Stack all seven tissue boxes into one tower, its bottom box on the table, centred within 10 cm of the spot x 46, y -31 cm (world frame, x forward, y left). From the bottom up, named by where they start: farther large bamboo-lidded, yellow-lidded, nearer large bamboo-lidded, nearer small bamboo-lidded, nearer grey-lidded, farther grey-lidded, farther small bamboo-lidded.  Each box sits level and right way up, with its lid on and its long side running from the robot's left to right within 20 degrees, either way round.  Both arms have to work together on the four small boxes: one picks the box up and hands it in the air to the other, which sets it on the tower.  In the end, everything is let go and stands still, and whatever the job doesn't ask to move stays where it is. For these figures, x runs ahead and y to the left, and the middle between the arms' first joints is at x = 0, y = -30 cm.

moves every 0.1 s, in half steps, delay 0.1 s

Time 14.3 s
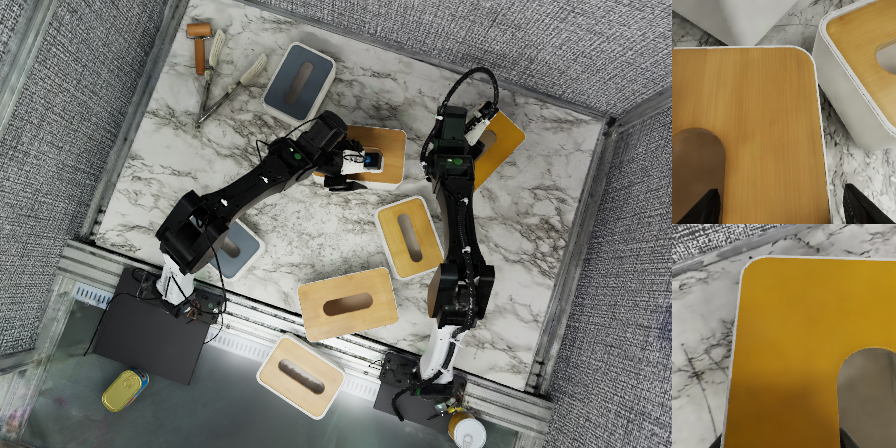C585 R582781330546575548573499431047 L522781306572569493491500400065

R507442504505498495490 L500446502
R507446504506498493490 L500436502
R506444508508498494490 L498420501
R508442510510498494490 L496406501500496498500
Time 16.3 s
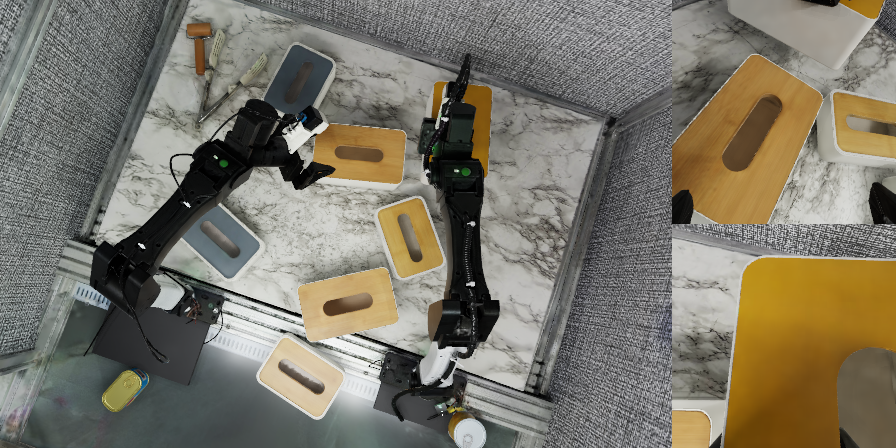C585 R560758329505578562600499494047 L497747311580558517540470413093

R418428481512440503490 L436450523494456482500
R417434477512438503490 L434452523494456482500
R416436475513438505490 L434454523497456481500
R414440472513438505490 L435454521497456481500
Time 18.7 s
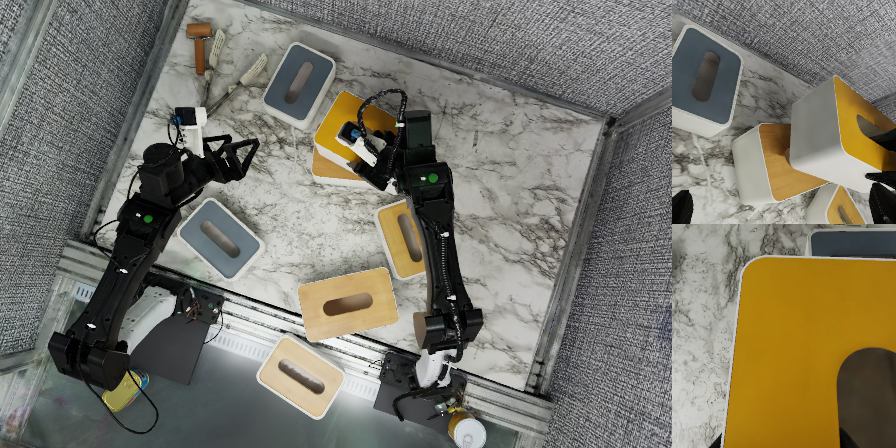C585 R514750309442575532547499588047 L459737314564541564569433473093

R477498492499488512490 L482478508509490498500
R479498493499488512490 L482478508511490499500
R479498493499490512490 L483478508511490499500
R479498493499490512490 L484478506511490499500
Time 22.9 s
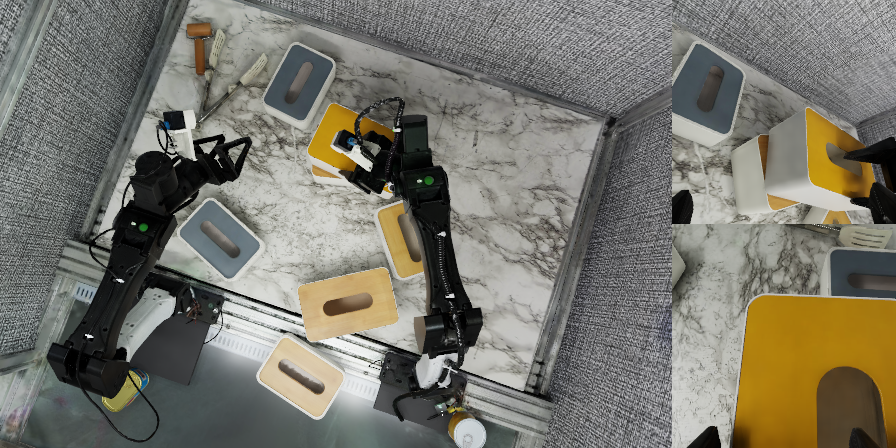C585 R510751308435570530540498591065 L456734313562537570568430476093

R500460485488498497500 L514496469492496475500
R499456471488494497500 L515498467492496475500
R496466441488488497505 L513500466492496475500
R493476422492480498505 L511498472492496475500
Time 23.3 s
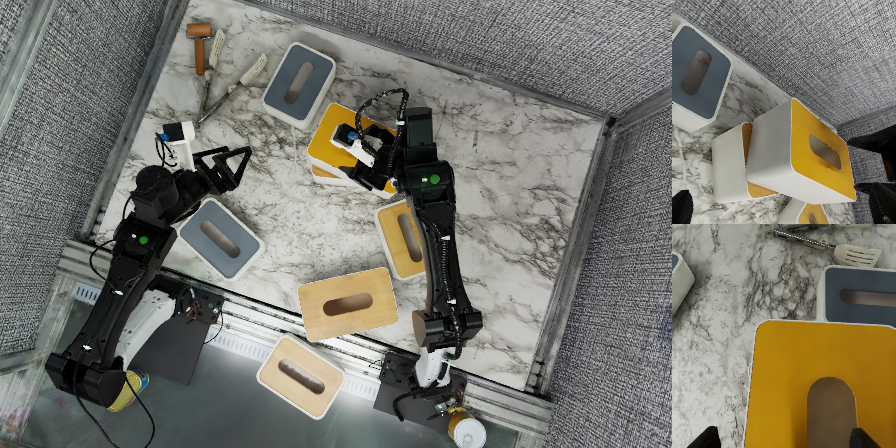C585 R510741307435570530539497592066 L457734307565533569560422480093

R491486419492480498500 L507498479493496480500
R490482409498478500500 L508498477493496480500
R491478405503476503500 L509500473493496478500
R492486426503482503500 L507500479494496482500
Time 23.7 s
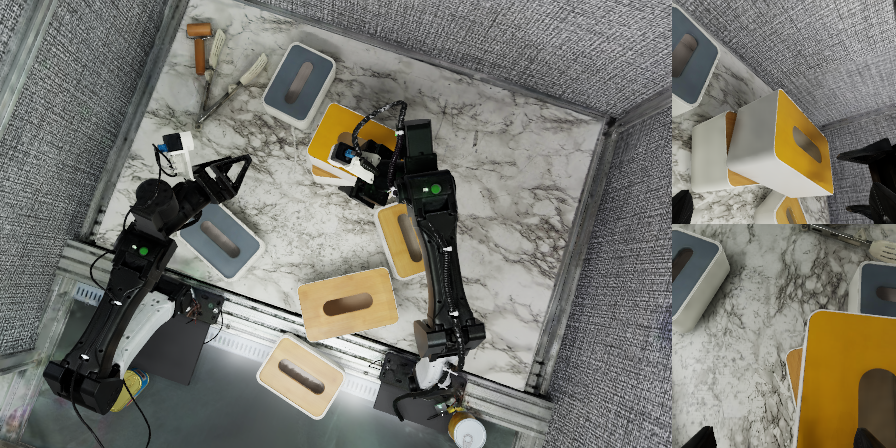C585 R510740296433572520530501595069 L458734303568529568552416484093

R493494430503482503500 L505500479494496482500
R491506428503482503500 L505498479493496480500
R494508443501484502500 L506502483496498484500
R492506440503484503500 L505500481494496482500
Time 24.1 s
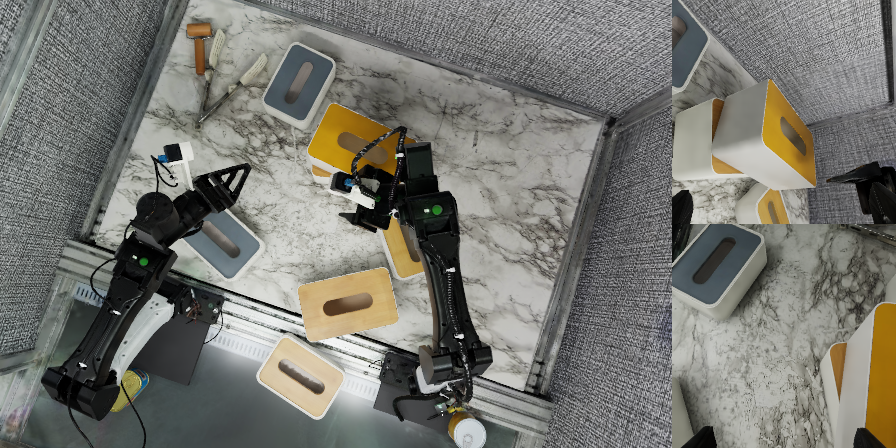C585 R509742284431571513522503598069 L459734298570525567544411487093

R491506436505482503500 L505500481495496480500
R492512440503486503500 L504502483494496482500
R493510438505484503500 L502500482494496482500
R493514436507484506500 L504500483493496480500
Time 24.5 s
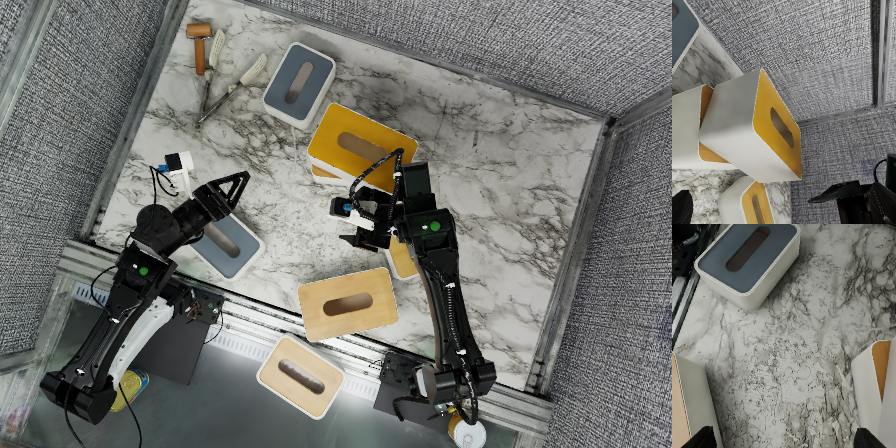C585 R509745274430571508514503599069 L459735295571521567536407490093

R494514443503486505500 L504502484494498484500
R493518436503484505500 L502502484494498482500
R492518434505482505500 L502500484495498480500
R495522437503484505500 L502502484494498482500
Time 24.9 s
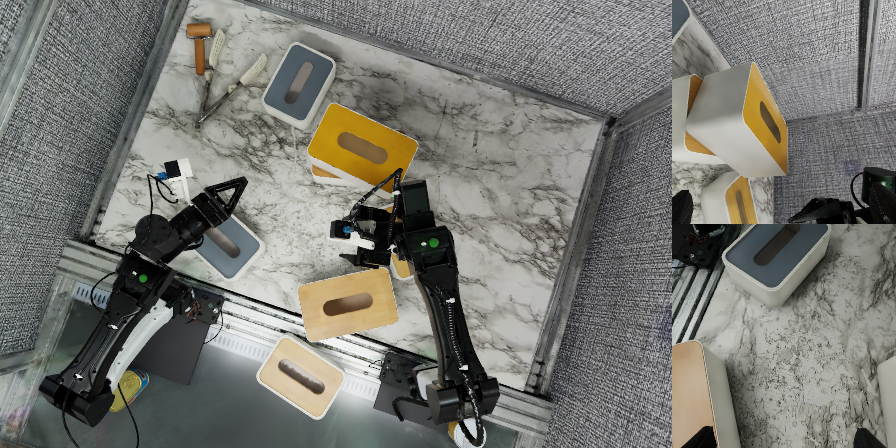C585 R509749264429570503507503600069 L460735291573516567528404493093

R494520434505484505500 L504502484494498482500
R494522433505484505500 L502498484495498480500
R496524435503486505500 L501500486494498482500
R497526431503484505500 L501504486492498483500
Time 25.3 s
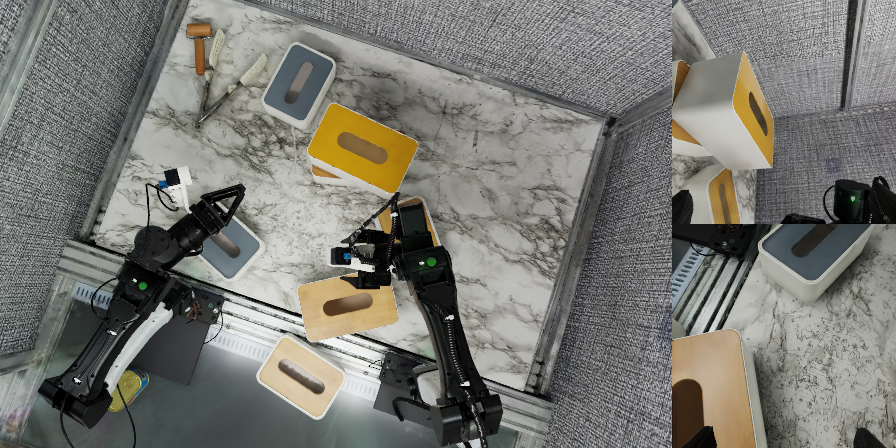C585 R508754253428569498500502600069 L460734288574511566519402495093

R497528431505484505500 L502502484494498482500
R497528431503484505500 L501502486494498484500
R497530429502484507500 L499502487496498484500
R498530427502484507500 L500502492496498484500
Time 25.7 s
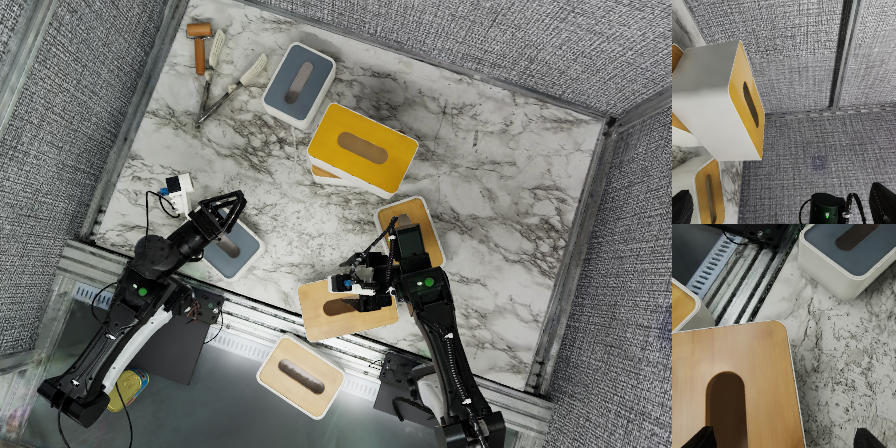C585 R509759242427568493492501600069 L460735285575507566511401498093

R498534427500486506500 L501504490495498486500
R498530434500486506500 L502502492497498489500
R500524444500488506500 L500498494499498489500
R500522452499490504500 L499500496498498491500
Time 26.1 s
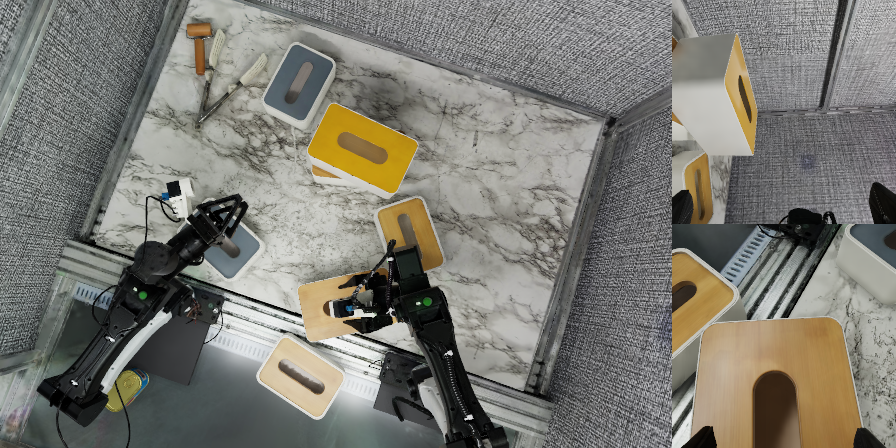C585 R509765230426566488484500599069 L460735283576504565505400500093

R498518458499492504500 L499502498498498493500
R499512465499494504500 L500502498498500493500
R499510471497494503500 L500502498
R500508475495496503500 L503502497
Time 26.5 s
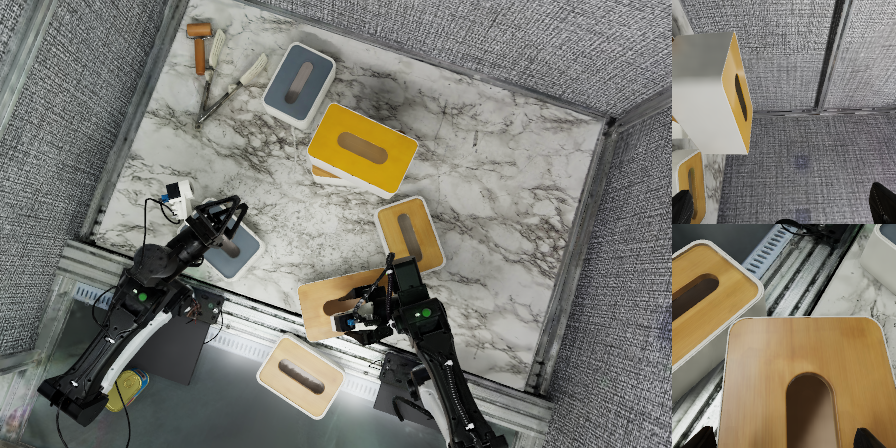C585 R509768225426566486481499598069 L459735282576502565503400501093

R500510475496496501500 L503500497
R500510475496496501500
R500508475 L500504498
R502508476496496501500 L500504498501498496500
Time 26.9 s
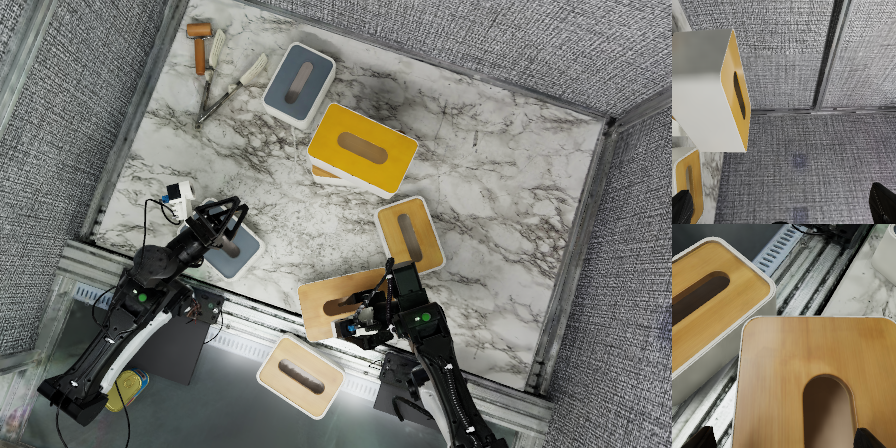C585 R509769222426565485479499598069 L460735282576502565502400501093

R501506480 L500504498
R500504485 L502504500
R499502487
R501502490
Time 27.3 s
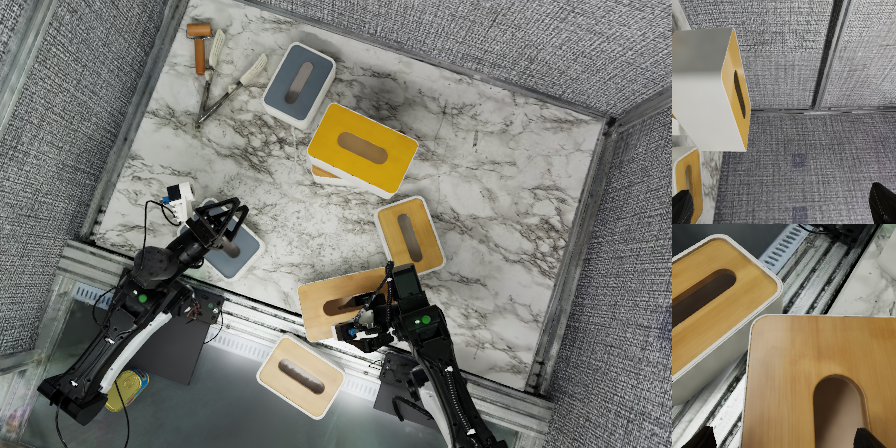C585 R509770221426565484478499598069 L459736281576501565501400501093

R501502490
R501502490
R500502492
R500500494
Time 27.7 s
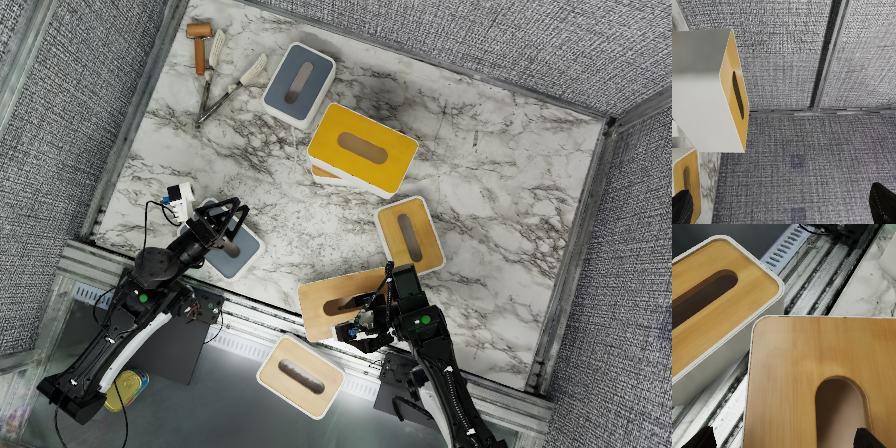C585 R509770220426565484478499598069 L460736281576500565500400500093

R499500496
R501500496
hold
hold
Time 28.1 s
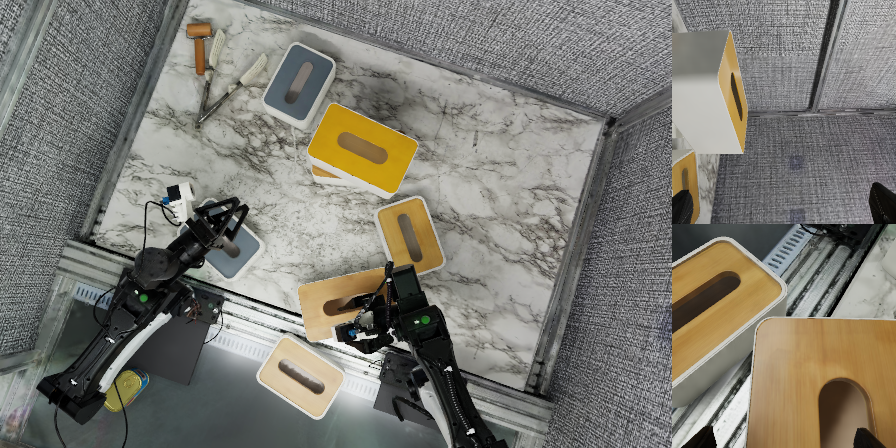C585 R509770220426565483478500597069 L460735282575500566500400500093

hold
hold
hold
R498512500500502498500
R496526501
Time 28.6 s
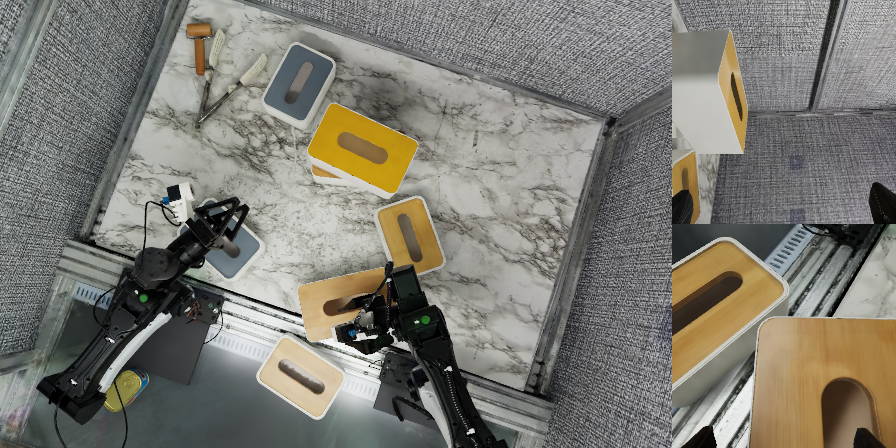C585 R509770219426565482478501597069 L460735282575500566500400500093

R494540500503502497500
R494544507505504495500
R495544511505504497500
R498544518507504498500
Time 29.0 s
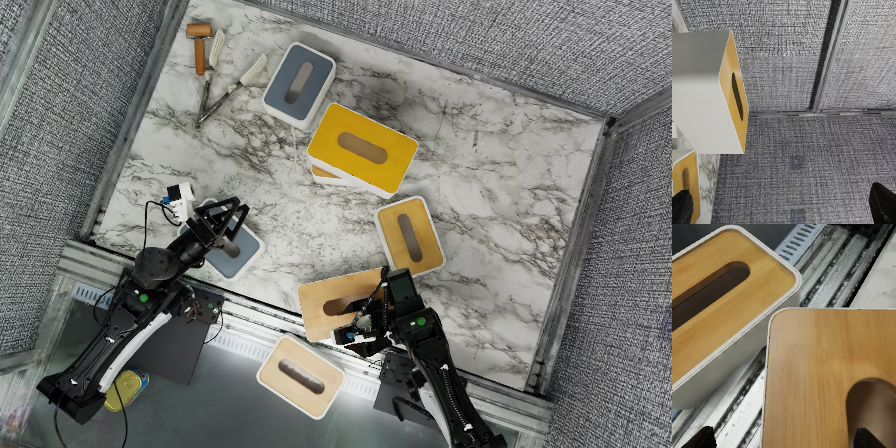C585 R509776217426565480477503597069 L460736282575500566500400500093

R499542518505504495500
R503544513504504493500
R503528513504504493500
R503516513505504495500
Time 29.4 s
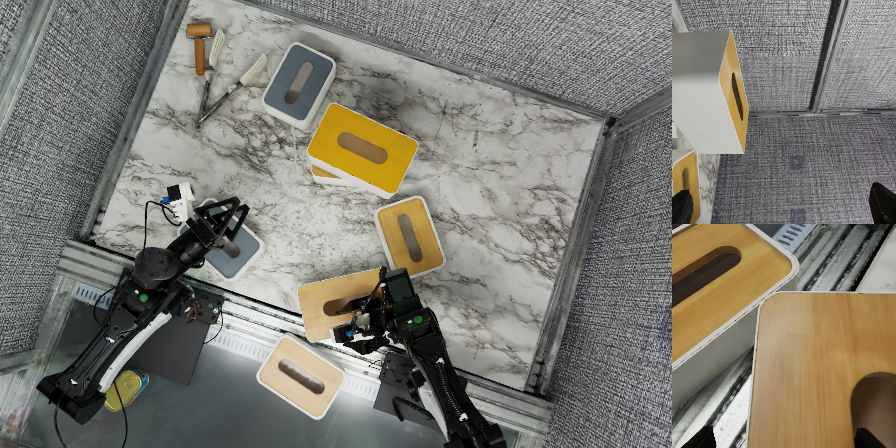C585 R508781218426564482477501597069 L460736282575500566500400500093

R501512513503504495463
R502510509501504494463
R503510505500504494479
R505510505500504494483
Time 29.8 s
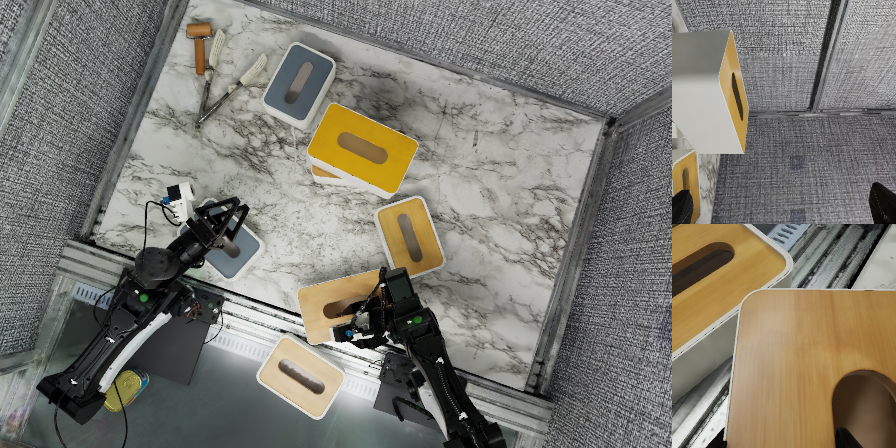C585 R508782219425564483477499597050 L460736282575500566500400500093

R505510503498504493483
R505510503498504493483
R505488505498504493490
R504464509500502494490
R502438515500502494490
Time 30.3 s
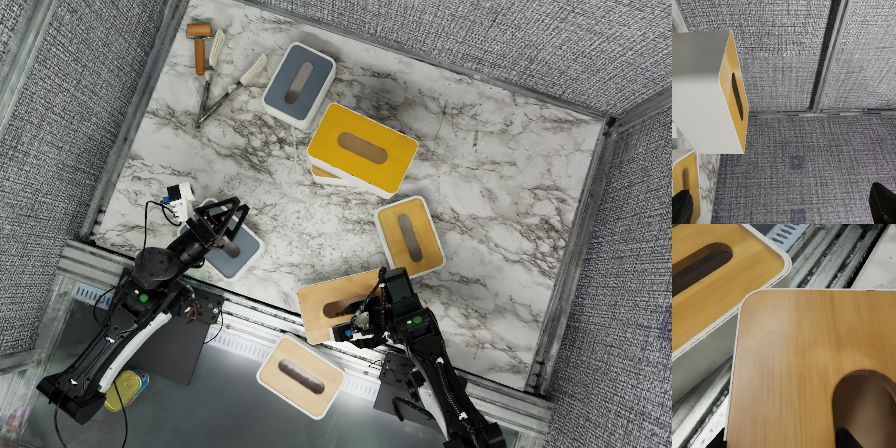C585 R508781219426565483478500597050 L460736282575500566500400500093

R498418518
R492428515
R489442512508496510490
R488460505509494513490
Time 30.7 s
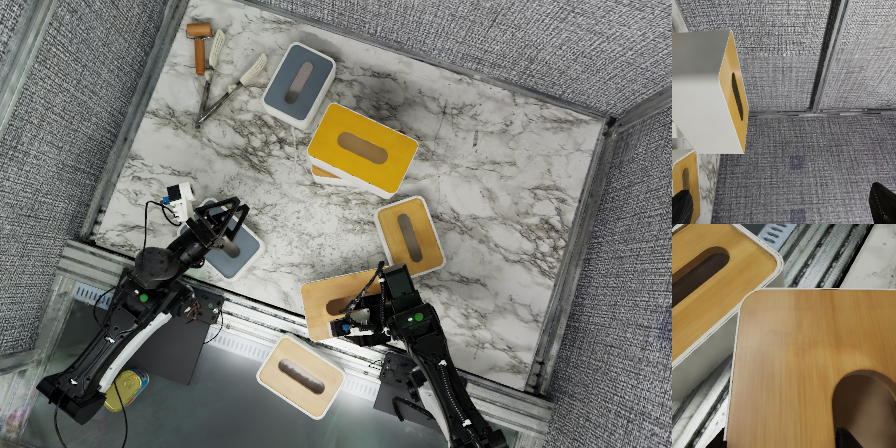C585 R510776220431570483481506598050 L460736282575500566500400500093

R486462507509494515490
R483460512512494517490
R482460514514494518490
R478448521512496517490
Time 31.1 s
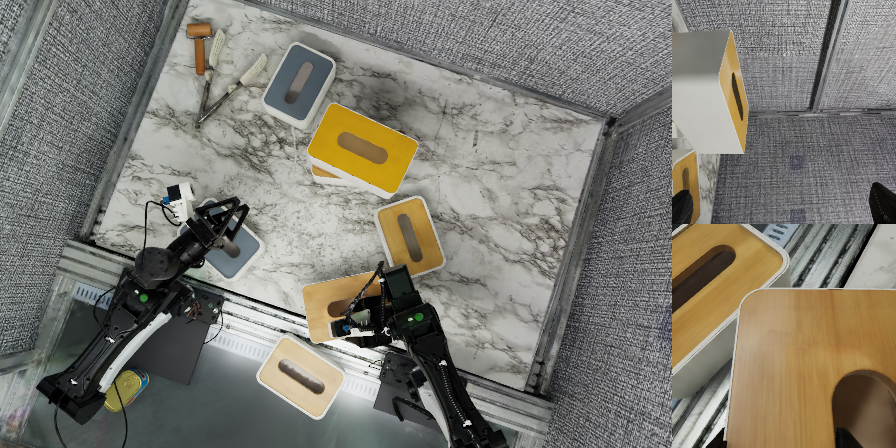C585 R510776220432571481481508598050 L460736282575500566500400500093

R475438525510498517490
R471424532505504514490
R471416534498510510490
R471406542492516508490
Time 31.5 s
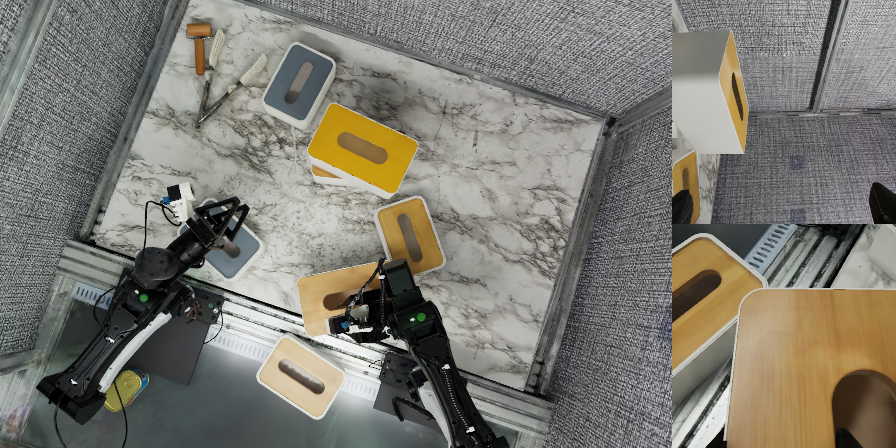C585 R507767225429569487482500598050 L460736282575500566500400500093

R473404549490518506490
R478406554491520504490
R481408557491522504490
R489414561491524502490
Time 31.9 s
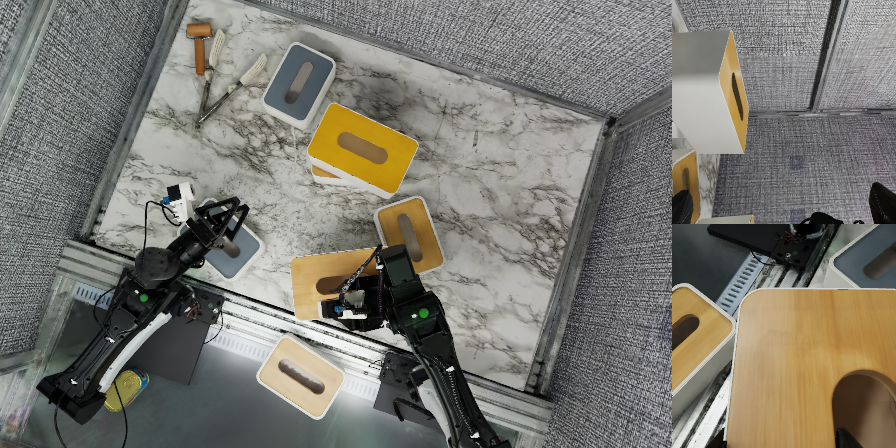C585 R503751233426567492490500600050 L460736282575500566500400500093

R494418564494526500490
R497424567494526499490
R503428571497528497490
R506434576499528498490
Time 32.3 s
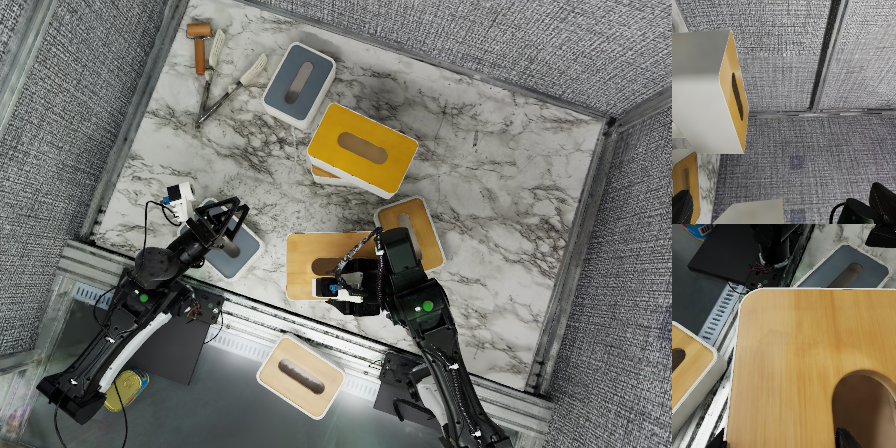C585 R501736243425566499500502600050 L460736282575500566500400500093

R509438579500530498490
R509442585500530498490
R510446589500530498490
R513456596502528499490
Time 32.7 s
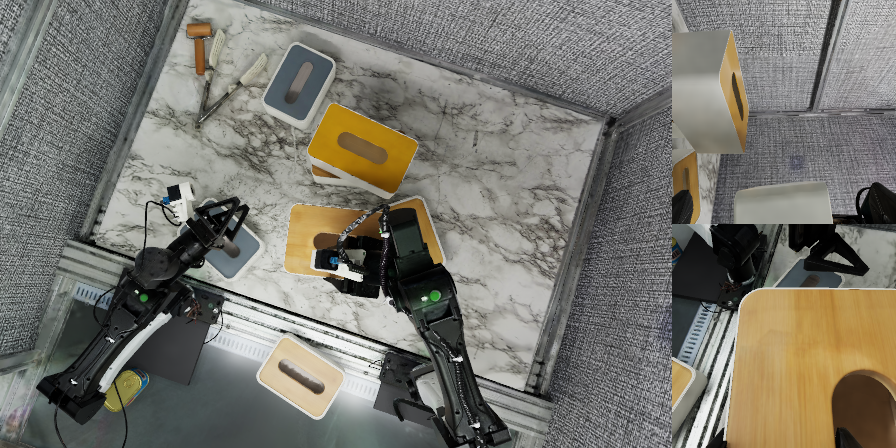C585 R501725254425566508513503599050 L460736282575500566500400500093

R514466599502528499490
R513480578503522497490
R515486580503522497490
R517486587504522499490
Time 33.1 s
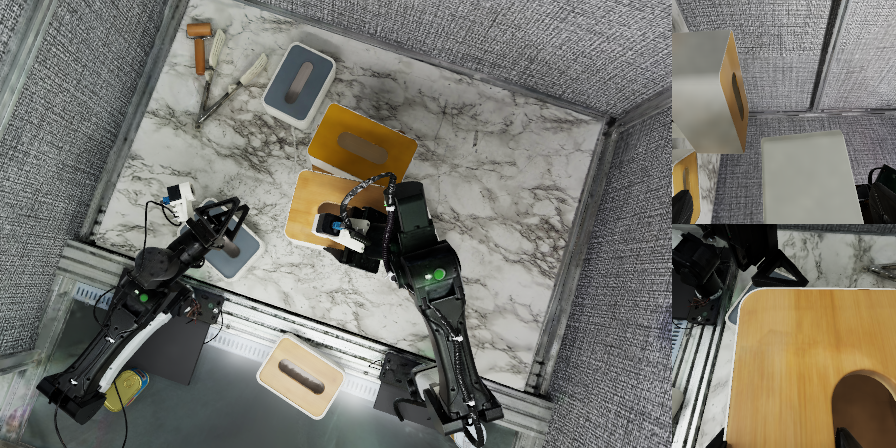C585 R502720266427566516524503597050 L460736282575500566500400500093

R516486583506520500490
R520492594506522500490
R519498596506522500490
R518496593506522500490
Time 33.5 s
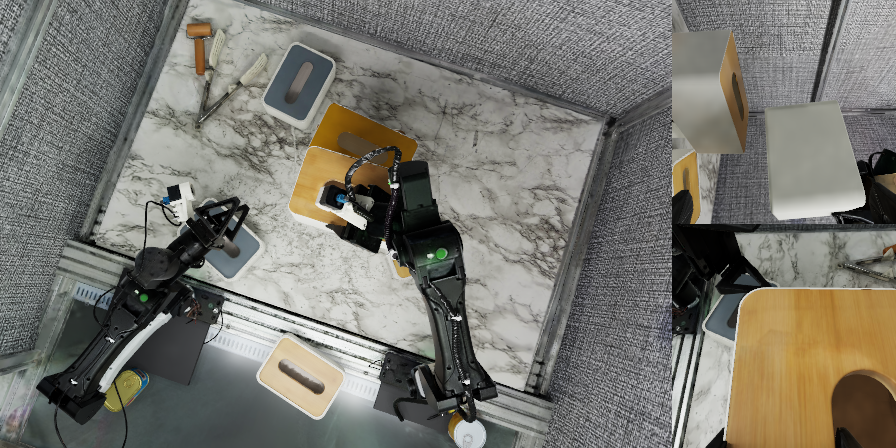C585 R503718276428566521532505595050 L460736282575500566500400500093

R521504598509522498490
R523508599507522498490
R523508597509522498490
R523510590509520498490
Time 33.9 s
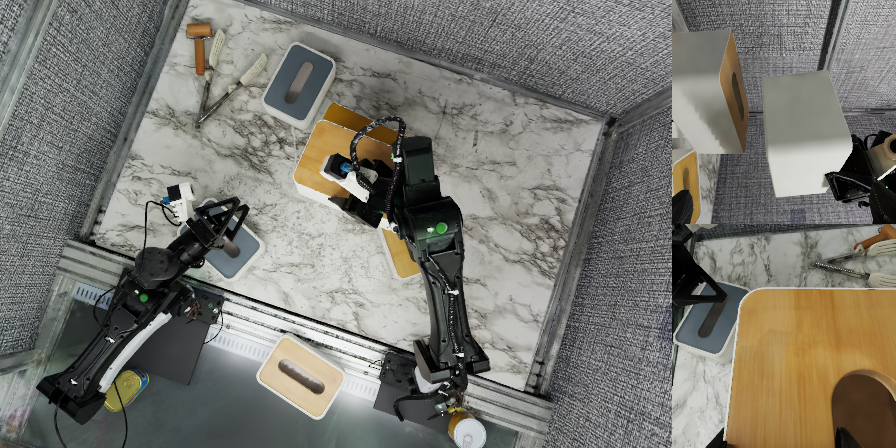C585 R505720289430567526540506592050 L460736282575500566500400500093

R522510578509518498490
R518504568511514499490
R517502562511512499490
R515500555511512499490
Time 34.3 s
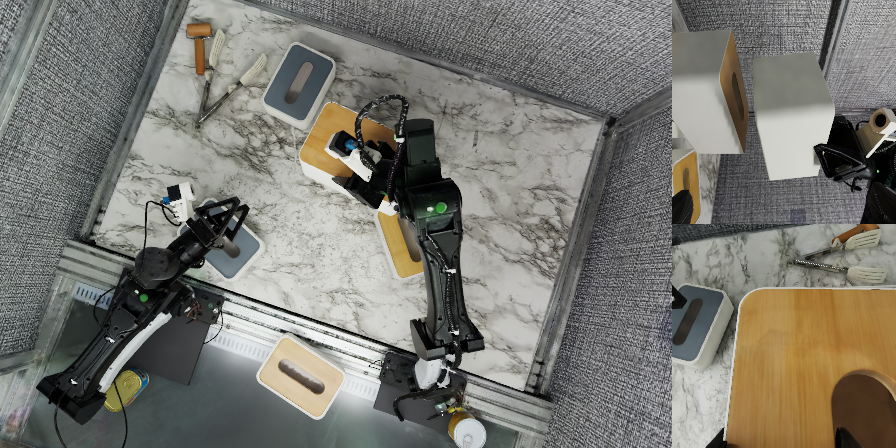C585 R507723297432567530545506589050 L460736282575500566500400500093

R513500545511510499490
R515500539511510499490
R514498541511508499490
R515500547511508499490
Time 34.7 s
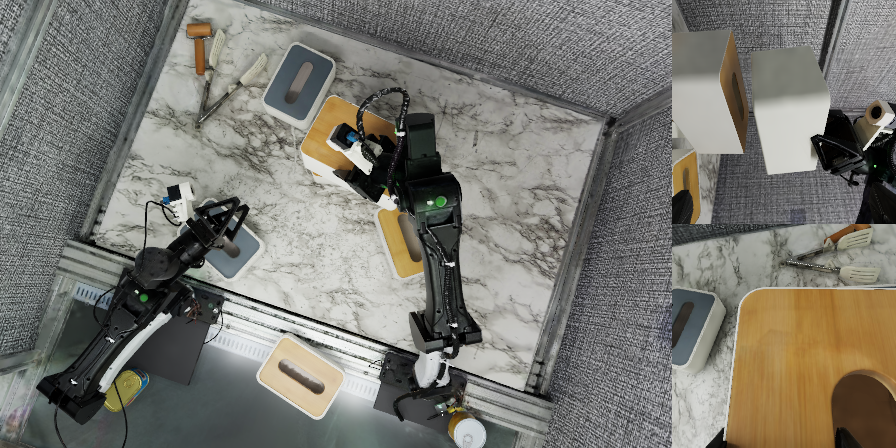C585 R507724300433567531547507588050 L460736282575500566500400500093

R514502551513510499490
R515506547511510499490
R513502538511508499490
R512498536513506497490
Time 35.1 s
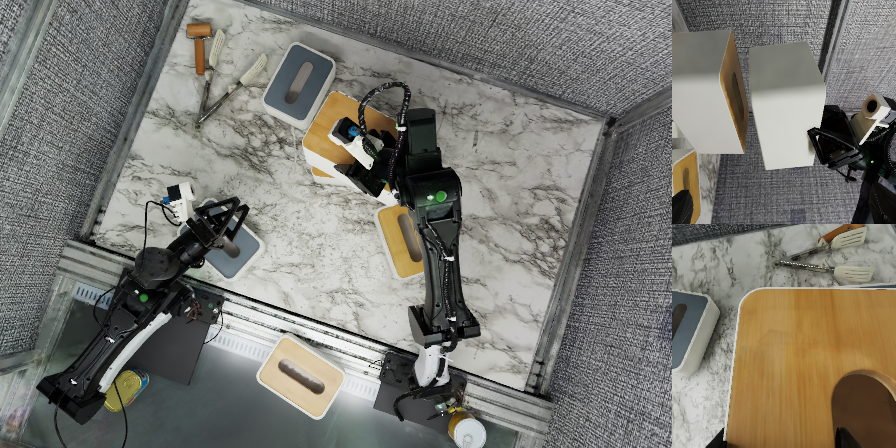C585 R508725302433567532549507587050 L460736282575500566500400500093

R512498536513506497490
R512496536513506497490
R510494533513506499490
R510494533513506499490
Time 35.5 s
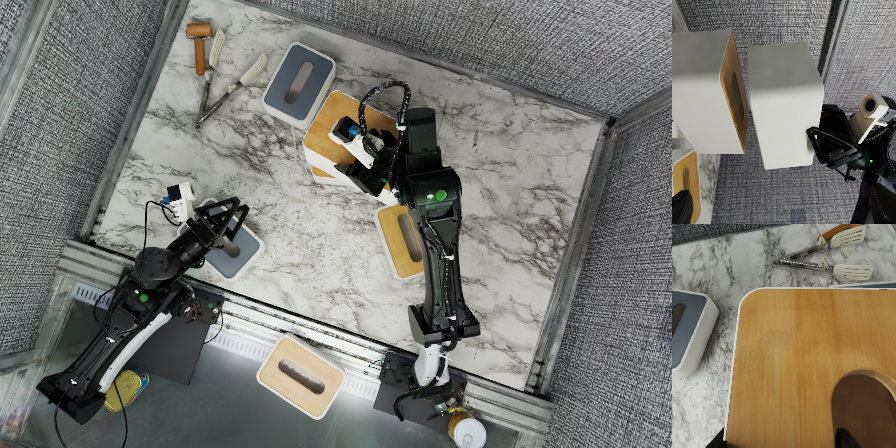C585 R508725303433567532549507587050 L460736282575500566500400500093

R509492529513506499490
R506494524511504499490
R502498515506502500490
R500500506
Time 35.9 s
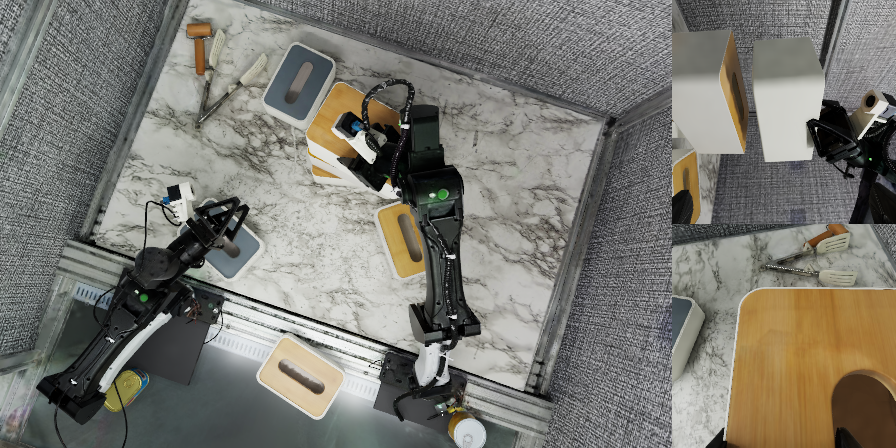C585 R509724307435566537551502586050 L460736282575500566500400500093

hold
hold
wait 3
R498514500
R498526501500502502490
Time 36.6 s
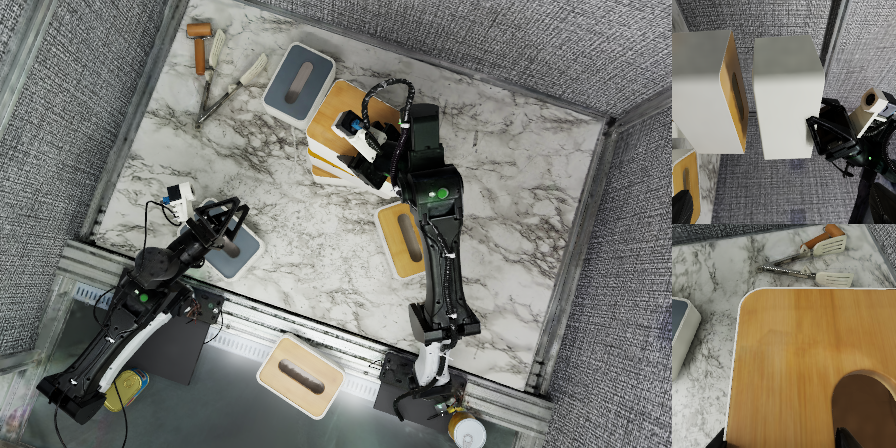C585 R509725307435566537551502586050 L460736282575500566500400500093

R496534499
R498512493507502504490
R497494487509502504490
R497504489505502503490
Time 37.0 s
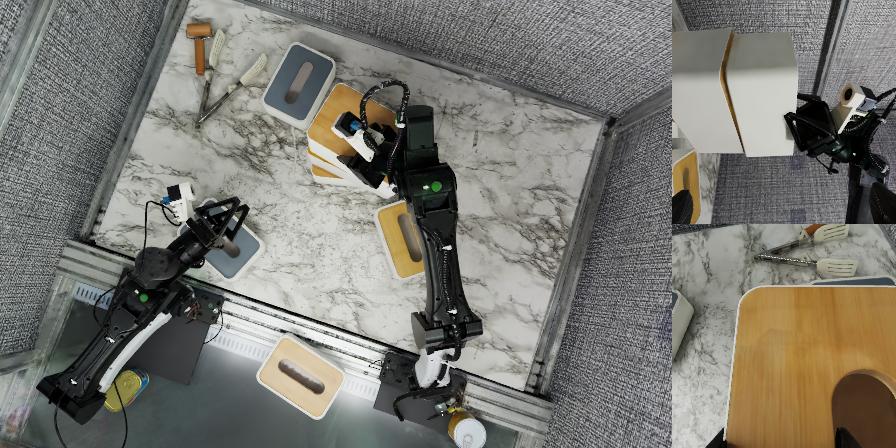C585 R509733309435567537552503586050 L460736282575500566500400500093

R496510491
R496514491
R497512489
R498508485
